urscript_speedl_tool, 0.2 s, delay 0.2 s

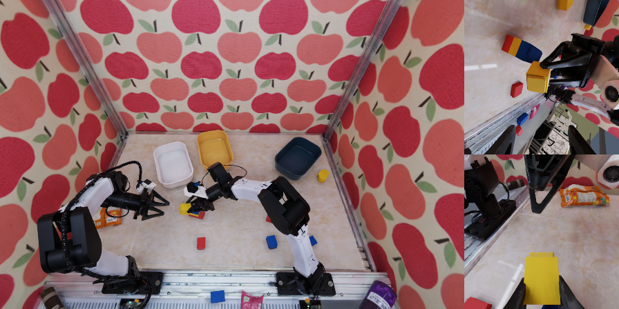R -166 793 366, -86 38 -34, -34 9 94, 31. L -252 741 339, 86 52 3, 49 -82 31, 56. Camera 894, 0 78 63, 100 -1 0

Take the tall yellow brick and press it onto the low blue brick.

speedl(in_tool([-0.003, 0.002, 0.003, 0.02, 0.01, 0.01]), a=5) # right
rq_move(198) # right
speedl(in_tool([0.004, 0.004, 0.023, -0.02, -0.02, 0.03]), a=5) # left
rq_move(103) # left
